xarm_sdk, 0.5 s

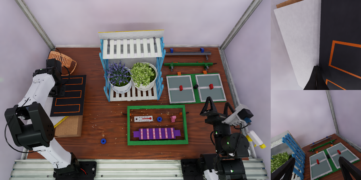R 234 -324 262, 99 -13 -1, -12 -91 -40, 93. L 356 448 91, 0 48 -88, 1 -88 -48, 0. Camera 9 11 875, 42 0 -91, -2 -100 -1
right.set_servo_cartesian([233.5, -324.1, 262.2, -91.7, -66.6, -95.9])
right.set_gripper_position(850)
left.set_servo_cartesian([356.5, 447.8, 91.0, -151.1, -0.6, 0.6])
left.set_gripper_position(0)

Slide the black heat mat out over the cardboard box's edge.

right.set_servo_cartesian([233.5, -324.1, 262.3, -91.6, -66.6, -96.0])
left.set_servo_cartesian([350.5, 434.4, 92.2, -153.5, -0.1, 0.4])
